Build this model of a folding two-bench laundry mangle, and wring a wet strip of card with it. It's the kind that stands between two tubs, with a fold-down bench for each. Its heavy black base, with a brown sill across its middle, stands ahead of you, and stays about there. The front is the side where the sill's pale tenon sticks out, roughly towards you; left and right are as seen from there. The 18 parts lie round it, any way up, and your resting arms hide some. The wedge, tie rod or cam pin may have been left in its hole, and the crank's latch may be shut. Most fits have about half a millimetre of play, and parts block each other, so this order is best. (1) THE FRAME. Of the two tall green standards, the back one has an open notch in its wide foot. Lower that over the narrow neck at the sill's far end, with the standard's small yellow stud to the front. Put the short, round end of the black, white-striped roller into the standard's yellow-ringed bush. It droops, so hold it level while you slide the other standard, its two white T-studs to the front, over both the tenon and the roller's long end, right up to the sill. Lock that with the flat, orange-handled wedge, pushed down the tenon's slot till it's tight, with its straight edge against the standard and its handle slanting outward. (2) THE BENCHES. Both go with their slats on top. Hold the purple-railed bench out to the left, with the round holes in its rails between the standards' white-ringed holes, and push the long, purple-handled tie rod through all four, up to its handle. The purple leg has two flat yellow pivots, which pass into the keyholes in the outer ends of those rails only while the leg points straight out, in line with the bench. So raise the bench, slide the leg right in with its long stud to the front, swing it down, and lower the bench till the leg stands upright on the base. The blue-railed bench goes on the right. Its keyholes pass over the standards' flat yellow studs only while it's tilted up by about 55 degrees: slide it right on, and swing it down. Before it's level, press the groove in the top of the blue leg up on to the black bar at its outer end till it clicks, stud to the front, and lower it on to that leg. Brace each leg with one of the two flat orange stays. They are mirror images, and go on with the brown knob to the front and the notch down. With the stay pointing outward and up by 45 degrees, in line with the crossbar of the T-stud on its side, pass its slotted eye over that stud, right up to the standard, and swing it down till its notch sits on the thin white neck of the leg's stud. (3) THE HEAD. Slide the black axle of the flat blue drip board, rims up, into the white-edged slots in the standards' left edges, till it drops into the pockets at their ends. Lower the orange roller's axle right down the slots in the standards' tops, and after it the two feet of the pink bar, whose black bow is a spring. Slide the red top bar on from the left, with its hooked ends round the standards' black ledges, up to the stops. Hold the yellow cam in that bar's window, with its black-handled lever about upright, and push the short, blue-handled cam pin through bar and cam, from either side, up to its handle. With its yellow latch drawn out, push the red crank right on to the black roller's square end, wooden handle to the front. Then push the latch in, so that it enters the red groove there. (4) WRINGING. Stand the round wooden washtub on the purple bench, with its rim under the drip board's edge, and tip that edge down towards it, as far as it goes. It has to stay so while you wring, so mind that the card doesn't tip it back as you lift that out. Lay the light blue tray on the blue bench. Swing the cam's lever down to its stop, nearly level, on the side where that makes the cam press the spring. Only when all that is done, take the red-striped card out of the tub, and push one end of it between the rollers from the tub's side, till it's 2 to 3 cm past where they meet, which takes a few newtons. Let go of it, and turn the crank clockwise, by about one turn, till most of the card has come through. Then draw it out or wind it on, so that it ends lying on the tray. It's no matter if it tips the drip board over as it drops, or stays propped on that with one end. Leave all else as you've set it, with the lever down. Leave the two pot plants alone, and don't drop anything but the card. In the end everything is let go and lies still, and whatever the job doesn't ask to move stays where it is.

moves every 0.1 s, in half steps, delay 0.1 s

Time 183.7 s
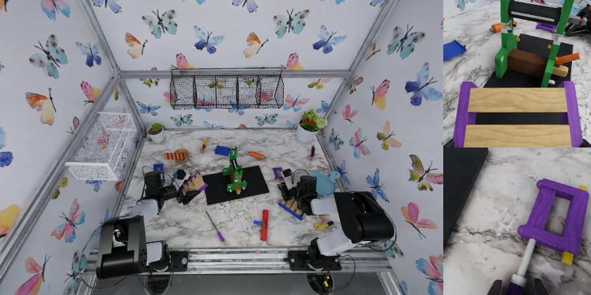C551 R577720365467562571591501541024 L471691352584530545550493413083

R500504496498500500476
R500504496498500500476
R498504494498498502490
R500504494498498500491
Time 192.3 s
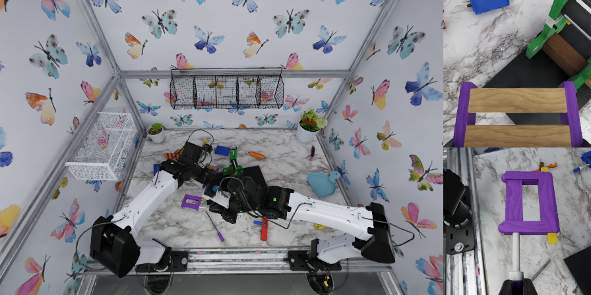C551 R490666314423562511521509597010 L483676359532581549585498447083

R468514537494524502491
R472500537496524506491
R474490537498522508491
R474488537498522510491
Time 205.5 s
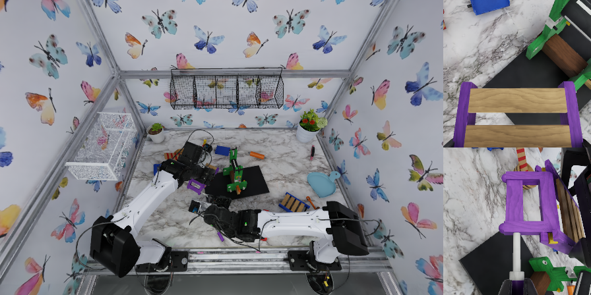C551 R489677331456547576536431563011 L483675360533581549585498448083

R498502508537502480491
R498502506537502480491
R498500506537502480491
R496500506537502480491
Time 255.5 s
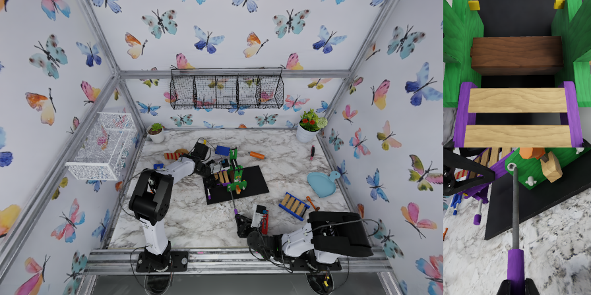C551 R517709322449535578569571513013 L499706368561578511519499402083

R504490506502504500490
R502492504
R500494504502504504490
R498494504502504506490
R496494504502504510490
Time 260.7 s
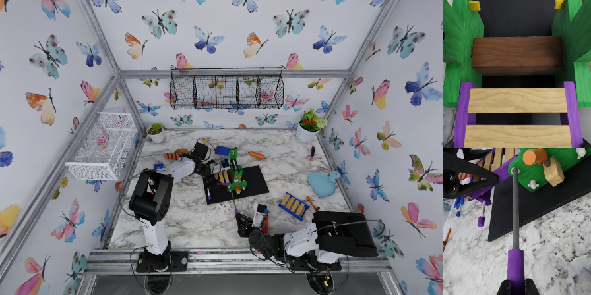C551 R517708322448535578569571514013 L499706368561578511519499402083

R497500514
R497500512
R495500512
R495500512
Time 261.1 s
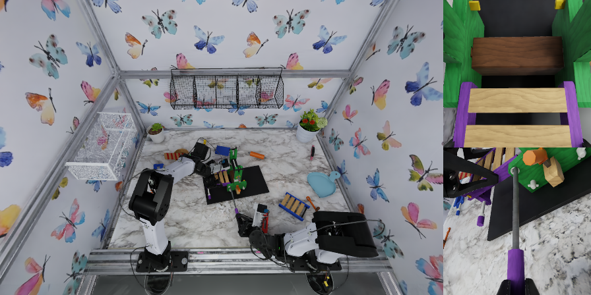C551 R517708322448535578569571514013 L499706368561578511519499402083

R495500512
R495498512
R495500512
R495500512
R496500502
R496502492498502500490
R497504486
R497504482
R499504482
R500500496
R500498510
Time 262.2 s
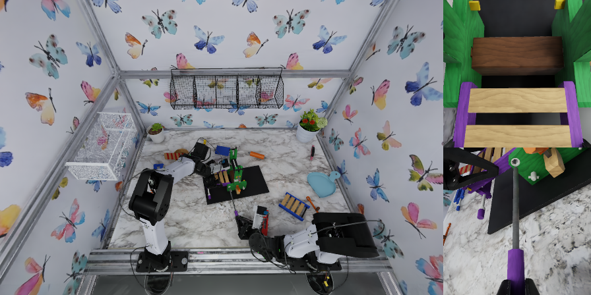C551 R517709320447536577569571514013 L499706368561578511519499402083

R499498516
R497498512
R494498508
R492498504
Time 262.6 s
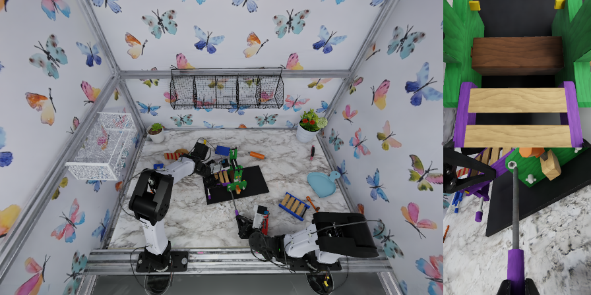C551 R518709321448536578569571513013 L499706368561578511519499402083

R492496504
R492496504
R492496504
R494498504
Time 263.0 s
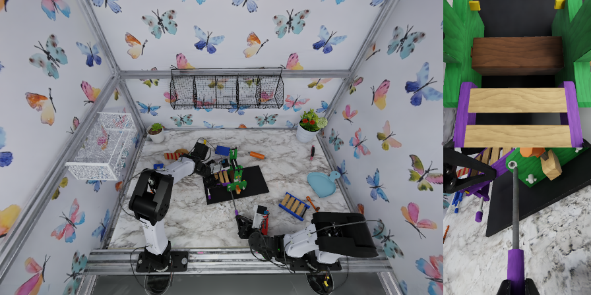C551 R517709321448536578569571513013 L499706368561578511519499402083

hold
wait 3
R504498496498498500490
R504498490
R507498488496496500490
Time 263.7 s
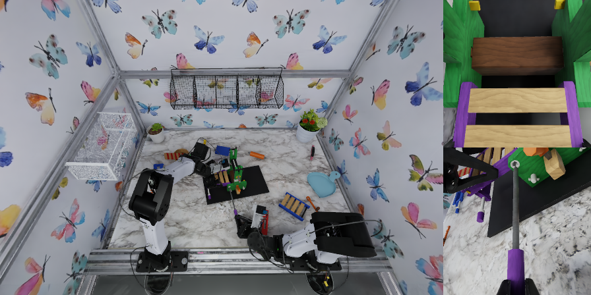C551 R516709321448536578569571513013 L499706368561578511519499402083

R504498494
R504498504
R502502504
hold
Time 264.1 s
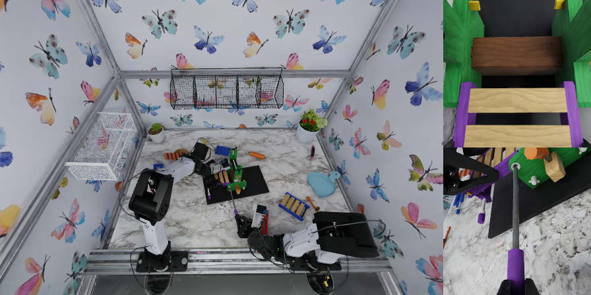C551 R517708322449536578569571513013 L499706368561578511519499402083

R498502496
R496502494496494500490
R496502494
R496502494
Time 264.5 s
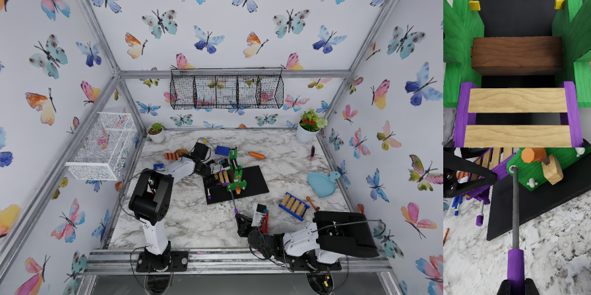C551 R517708322449536578569571512013 L499706368561578511519499402083

R498502494
R498500494
R500500496
hold
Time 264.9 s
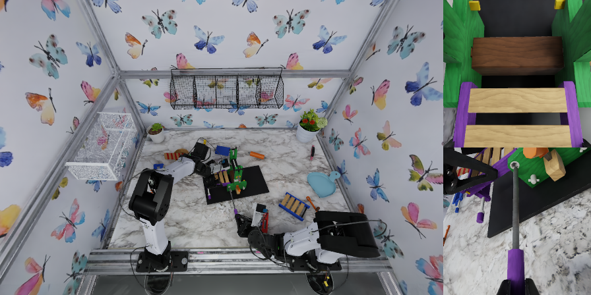C551 R516708322447537576569571513013 L499706368561578511519499402083

hold
R504502500
R504502500
R504502500
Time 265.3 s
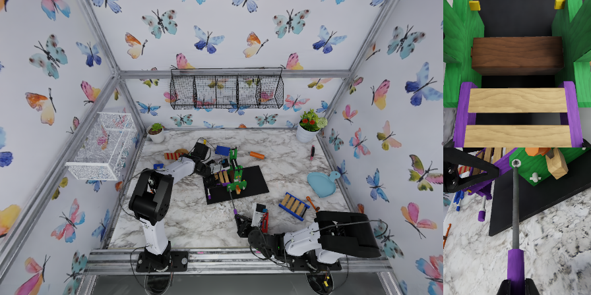C551 R516708321447537576569572513013 L499706368561578511519499402083

R504502500
hold
hold
hold
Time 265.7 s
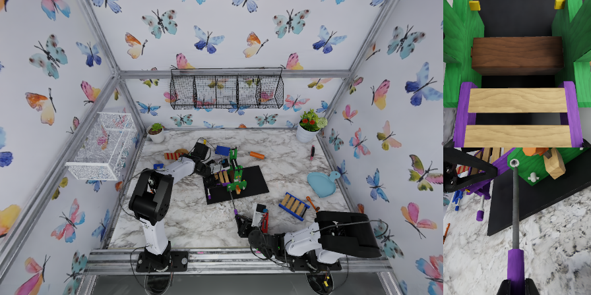C551 R517709321447538576569571513013 L499706368561578511519499402083

hold
R500500494502502500490
R501500488504504500490
R500500490
R502500492504506500490
R504502498504508500490
R504504504504506500490
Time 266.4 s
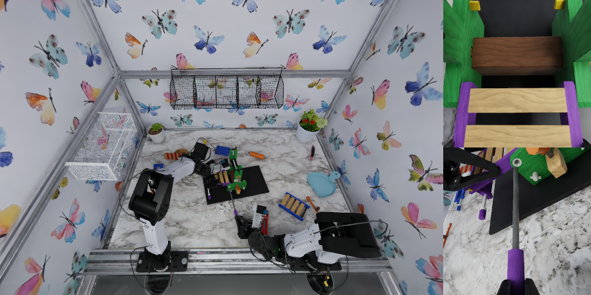C551 R517708320447536577569571514013 L499706368561578511519499402083

R501504512502506500490
R499504512
R498502508
R496500504
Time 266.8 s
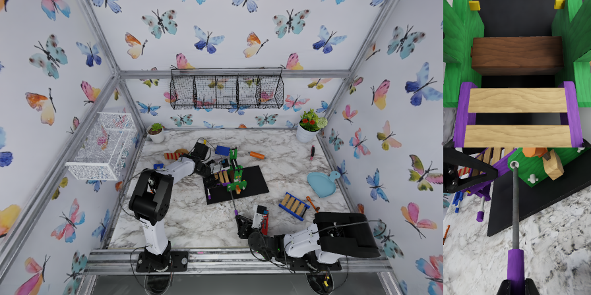C551 R517709321448536577569571513013 L499706368561578511519499402083

R496500504
R496500504
R496500502
R496496502
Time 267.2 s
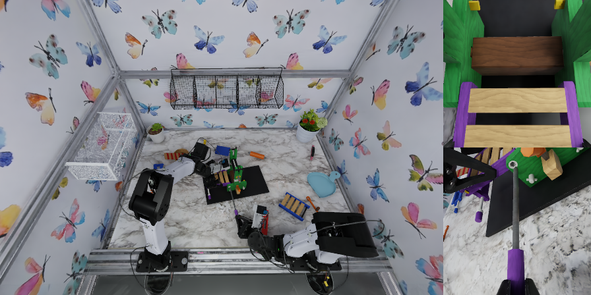C551 R517709321449536578570571513013 L499706368561578511519499402083

R496494502
R496494502
R498494502
hold
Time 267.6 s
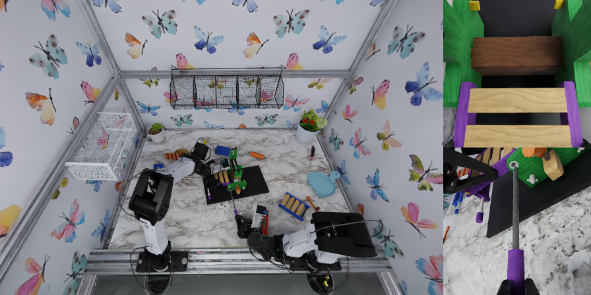C551 R517709321449536578569571513013 L499706368561578511519499402083

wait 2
R498500506
R497500512
R498500510
R496502510
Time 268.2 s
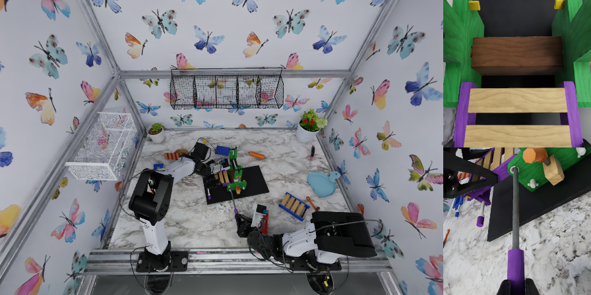C551 R517708322449535579569571513013 L499706368561578511519499402083

R493502514498496502490
R493502514
R493502512
R493500512
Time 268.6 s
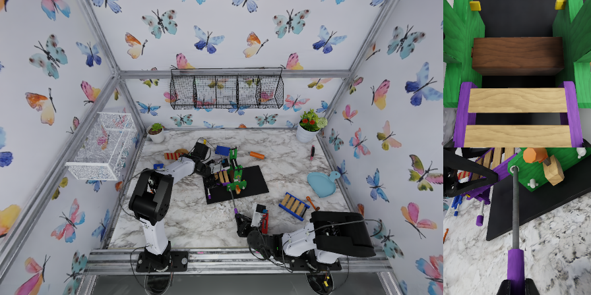C551 R517709322449535579570570514013 L499706368561578512519500402083

R496500510
R496500510
R496500510
R496500510
R496500510
R494502498
R494504490
R495504484496498502490
R495506480
R497508478
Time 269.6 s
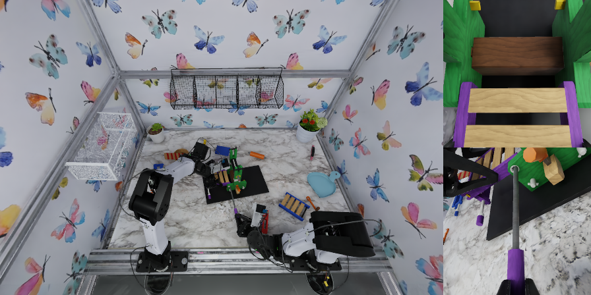C551 R516709322449535578569571514013 L499706368561578512519500402083

R498508490
R502508504
R501508512
R500508508
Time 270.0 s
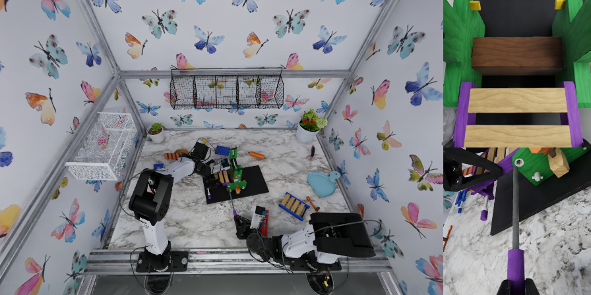C551 R515708321448535578569571514013 L499706368561578512519500402083

R498508502
R496506496
R496506496
R496506496
R496506496
R496506496
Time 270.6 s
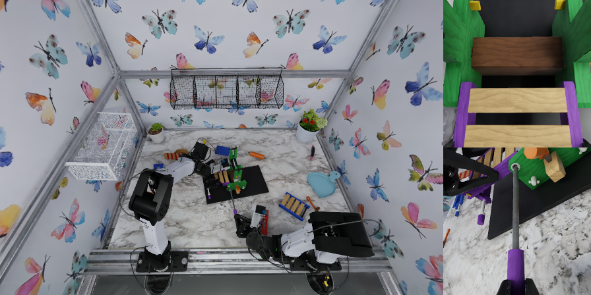C551 R516709322449535579569571513013 L499706368561578512519500402083

R498506496
R498504498
hold
hold
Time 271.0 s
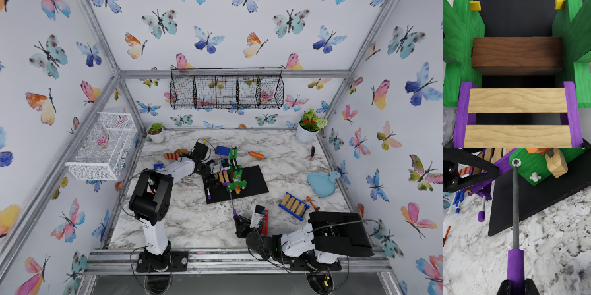C551 R515709321448536578569571513013 L499706368561578512519500402083

hold
hold
R502502506
R501500512
R499500512
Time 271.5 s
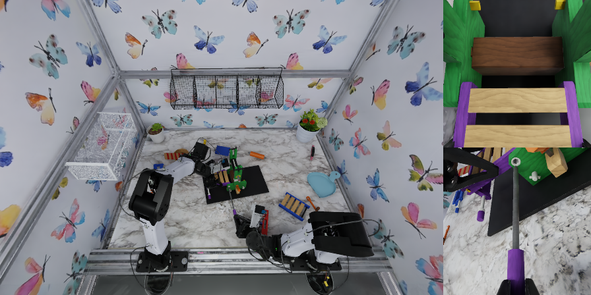C551 R515709322448536578569571513013 L499706368561578512519500402083

R497498512502502502490
R495498514
R495496514
R495494514
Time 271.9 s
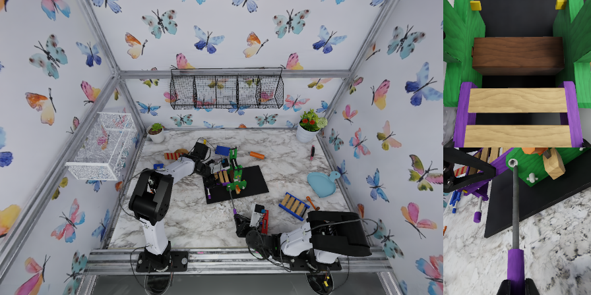C551 R515710322449537578570570513013 L499706368561578512519500402083

R495492514
R497492514
R497492514
R495492514
R497492514
R497492514
R503492514502506504490
R509490514504510502490
R509490514506510502490
R511488517506512502490
R511486519506512504490
R509486524506512504490
R509486530506510504490
R506488532504510504490
R504486538504510504490
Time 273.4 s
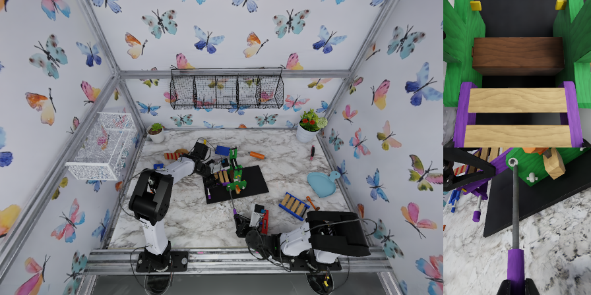C551 R515710323449537578571569514013 L499706369561578512519500402083

R504484542504510506490
R502484544504510506490
R502482546504512508490 L502502494
R502480550504514508490 L502502492
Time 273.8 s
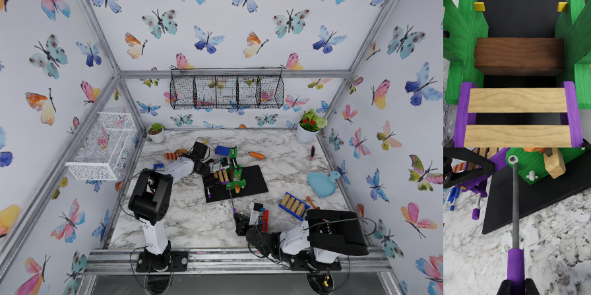C551 R515711324447538576571568515013 L498705370561578514520501402083

R502478552504514508490 L502504490
R501476556506516510490 L502504490
R503474560506518510490 L505504486494502502490
R503470560507520512490 L505506484494502502490
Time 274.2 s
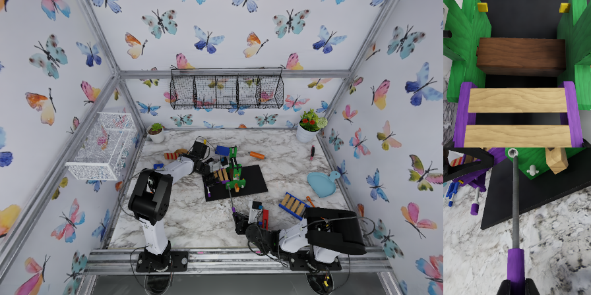C551 R514712325446540574572568516013 L498705371561578515521503402083

R505466564507520512490 L505506482492504502490
R507464566509522512490 L505508478492504502490
R507462570509524514490 L507508476490504500490
R509460572511526515490 L507510474490504500490
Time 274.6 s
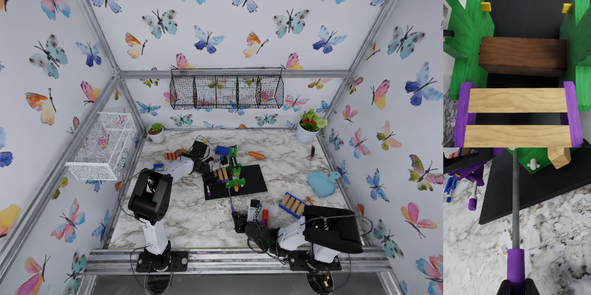C551 R513713326444542572572567517013 L497704372560578517522505402083

R508456576511526517490 L509510472488506499490
R500500500500500500490 L509510470488506499490
R500500500500500500490 L509510470488506499490
R502498504 L509510468488506499490
